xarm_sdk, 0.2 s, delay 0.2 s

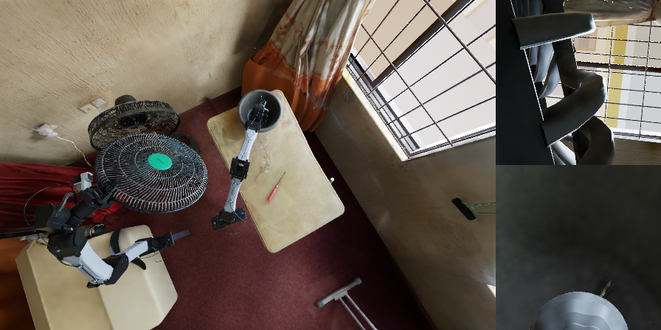R 549 -632 70, 55 -42 -72, -61 -80 1, 43. L 250 54 555, 45 -88 -14, 8 -11 99, 17. Camera 14 -366 1270, 20 -7 -98, -33 -94 0
right.set_servo_cartesian([549.0, -632.2, 70.4, 179.5, -43.9, -36.9])
right.set_gripper_position(400)
left.set_servo_cartesian([250.5, 53.6, 555.2, 97.8, 1.5, 27.1])
left.set_gripper_position(152)

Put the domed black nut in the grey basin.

right.set_servo_cartesian([562.1, -633.2, 50.8, 180.0, -45.0, -35.7])
right.set_gripper_position(0)
left.set_servo_cartesian([250.3, 53.5, 555.3, 97.8, 1.5, 27.0])
left.set_gripper_position(0)
